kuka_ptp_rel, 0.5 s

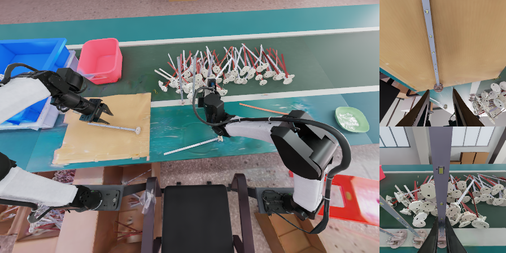R joints 43 132 77 40 37 10, 498 -72 102, 97 9 -22, 9 -100 -1, 10. L joints 5 107 81 -66 16 -74, 339 385 92, 0 -27 -96, 98 -18 5, 38. Camera 95 1 610, 37 1 -93, 1 -100 -1

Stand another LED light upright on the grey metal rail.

R: PTP_REL {A1 -0.01, A2 0.00, A3 0.03, A4 -0.06, A5 0.00, A6 0.05}
R: GRIP(0.0)
L: PTP_REL {A1 -0.04, A2 -0.11, A3 -0.12, A4 -0.02, A5 -0.19, A6 0.06}
L: GRIP(38.7)
